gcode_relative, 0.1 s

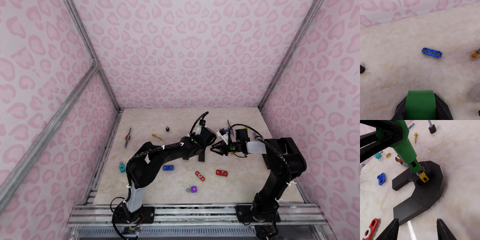R 340 -131 63, 20 89 -41, 76 -40 -51, 46. L 387 -35 129, 80 -7 -59, -16 -98 -12, 28. Camera -133 67 872, 66 0 -75, -1 -100 -1

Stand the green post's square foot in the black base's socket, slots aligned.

T1 G91 G1 X0.0 Y0.0 Z0.0 A0.0 B0.0 C0.0 S44.7
T2 G91 G1 X0.0 Y0.0 Z0.0 A0.0 B0.0 C0.0 S0.0
